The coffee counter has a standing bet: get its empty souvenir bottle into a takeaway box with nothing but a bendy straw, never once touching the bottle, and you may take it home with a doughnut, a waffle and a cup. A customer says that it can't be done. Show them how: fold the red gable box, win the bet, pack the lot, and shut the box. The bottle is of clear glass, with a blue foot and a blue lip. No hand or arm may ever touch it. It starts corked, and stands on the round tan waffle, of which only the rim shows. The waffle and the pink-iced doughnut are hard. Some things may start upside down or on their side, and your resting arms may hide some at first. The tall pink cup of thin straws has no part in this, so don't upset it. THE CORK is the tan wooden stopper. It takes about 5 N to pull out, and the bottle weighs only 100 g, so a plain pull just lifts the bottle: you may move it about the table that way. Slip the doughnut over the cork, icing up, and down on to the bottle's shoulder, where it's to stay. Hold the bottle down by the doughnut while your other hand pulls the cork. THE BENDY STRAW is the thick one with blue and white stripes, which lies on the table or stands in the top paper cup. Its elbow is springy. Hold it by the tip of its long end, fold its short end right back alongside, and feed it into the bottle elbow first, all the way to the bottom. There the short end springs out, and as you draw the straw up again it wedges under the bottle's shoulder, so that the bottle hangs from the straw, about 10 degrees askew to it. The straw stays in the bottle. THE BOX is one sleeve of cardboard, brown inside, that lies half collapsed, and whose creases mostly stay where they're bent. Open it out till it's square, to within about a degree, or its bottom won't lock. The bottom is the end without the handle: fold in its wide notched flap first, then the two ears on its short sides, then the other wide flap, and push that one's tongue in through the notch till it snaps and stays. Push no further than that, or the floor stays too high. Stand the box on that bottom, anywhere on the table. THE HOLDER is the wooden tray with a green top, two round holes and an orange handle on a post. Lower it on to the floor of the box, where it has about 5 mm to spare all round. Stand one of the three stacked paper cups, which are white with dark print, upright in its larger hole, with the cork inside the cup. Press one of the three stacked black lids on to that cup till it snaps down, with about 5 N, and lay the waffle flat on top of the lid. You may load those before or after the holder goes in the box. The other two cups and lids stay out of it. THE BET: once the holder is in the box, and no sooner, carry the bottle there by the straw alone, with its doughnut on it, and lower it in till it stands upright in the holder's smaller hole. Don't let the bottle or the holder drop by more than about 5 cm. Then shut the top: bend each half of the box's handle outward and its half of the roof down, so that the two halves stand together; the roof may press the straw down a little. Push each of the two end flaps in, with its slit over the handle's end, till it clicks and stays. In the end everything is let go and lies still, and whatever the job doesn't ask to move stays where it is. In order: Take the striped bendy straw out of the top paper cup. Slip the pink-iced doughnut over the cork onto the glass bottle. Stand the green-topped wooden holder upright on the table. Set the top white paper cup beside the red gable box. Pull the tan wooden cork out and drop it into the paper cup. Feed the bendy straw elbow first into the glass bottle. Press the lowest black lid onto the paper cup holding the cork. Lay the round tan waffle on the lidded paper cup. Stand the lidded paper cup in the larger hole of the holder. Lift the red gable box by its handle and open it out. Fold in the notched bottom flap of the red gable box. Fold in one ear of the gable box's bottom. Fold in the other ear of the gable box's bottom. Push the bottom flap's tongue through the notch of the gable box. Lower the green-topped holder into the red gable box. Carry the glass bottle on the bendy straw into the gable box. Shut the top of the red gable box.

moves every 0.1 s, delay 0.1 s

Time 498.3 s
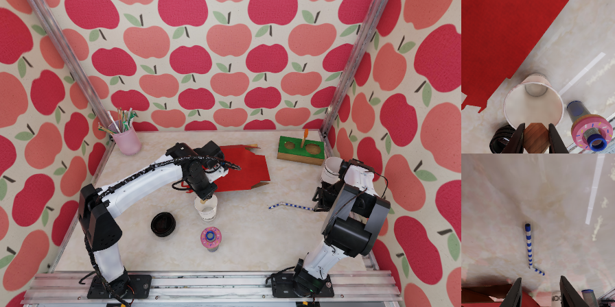C550 R577697353465593507475498403037 L473677353514598514567501425023

R505510504499501497500
R504509504499500497500
R504508505500500497500
R504509505500499497500
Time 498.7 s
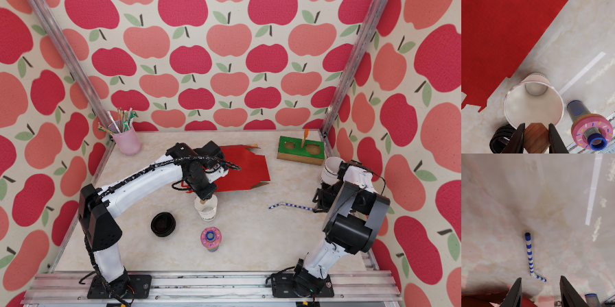C550 R578700354466594506474496404037 L472677353514598514567501425023

R504508505500499497500
R503505504
R503502504
R503500503
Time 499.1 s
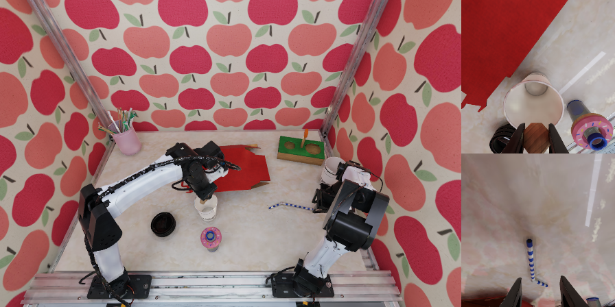C550 R578702354467594505474496404037 L472677353514598514567501425023

R502499502
R502499502
R502499502
R502499502
R502499502
R502499502
R502499502
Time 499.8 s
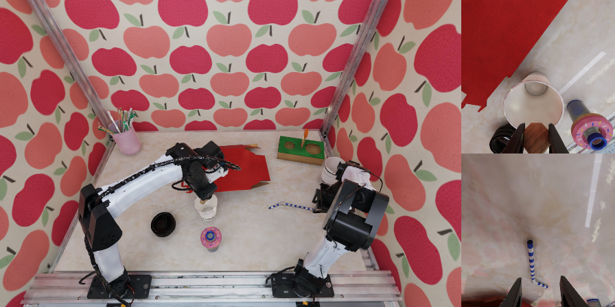C550 R578702354468594505474496404037 L472677353514598514567501426023

R502499502
R501499502
R501499502
R501499502
R500499502
R500499502
R500499502
R501499501
R501499501
hold
hold
R501499501
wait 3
R502505503 L499511504
R503512504 L499521508
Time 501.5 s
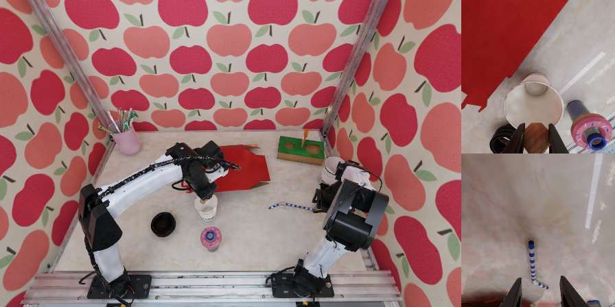C550 R578702355468595505474497403037 L473677353514598514567501425023

R504519505 L499533507
R504523505500501500500 L499541504
R502518502 L500531505
R502516501 L502527506
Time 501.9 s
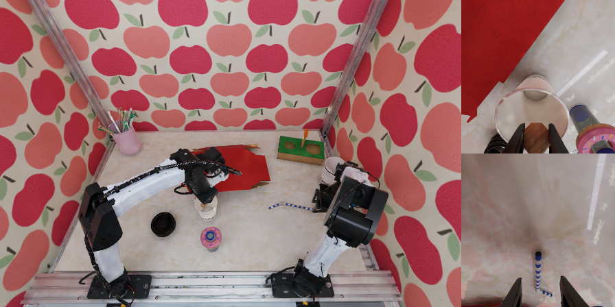C550 R580707357469595506474497403037 L472685353513598513567501425023

R502515501 L502524507
R502516500 L500526504
R500514498 L499521503
R499509497 L500517504
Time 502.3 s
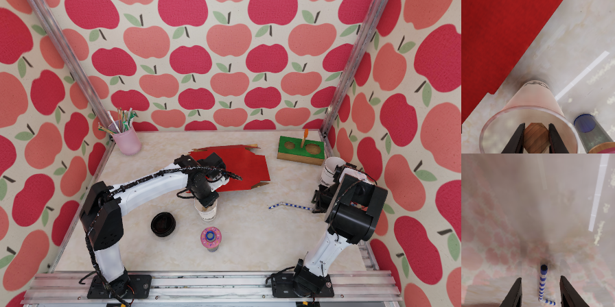C550 R580710358469595506474498403037 L473692353514598513567501425023

R499505497 L499516504
R498505496 L498517502
R498505496 L497518501
R498505495 L497517501
